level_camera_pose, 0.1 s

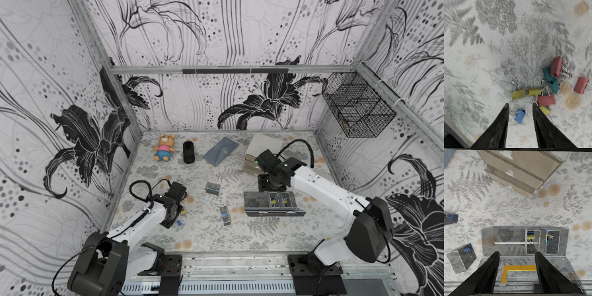R 196 731 397, 0 95 31, 100 0 -1, 56. L -234 839 308, -20 96 22, 48 -10 87, 36. Camera 882, 0 76 64, 100 0 0
R549683349500595531600500499056 L442710327480596522548490587036

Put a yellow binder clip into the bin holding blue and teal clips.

L442711327481596520548492587036
